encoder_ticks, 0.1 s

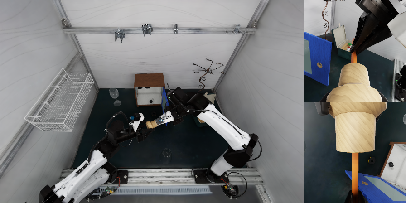R joints 45 94 107 -76 -8 -73, 244 -22 284, 23 42 -88, 81 42 42, 6. L joints -34 44 32 3 31 -7, 199 70 275, 42 -90 -13, -88 -43 21, 54. Camera -130 65 883, 64 -1 -77, -1 -100 1
2565,3116,3271,1179,1959,1214,6,1661,2549,2410,2083,2403,1965,54

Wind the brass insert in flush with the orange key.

2567,3112,3263,1193,1950,1217,0,1616,2527,2415,2079,2277,2399,13
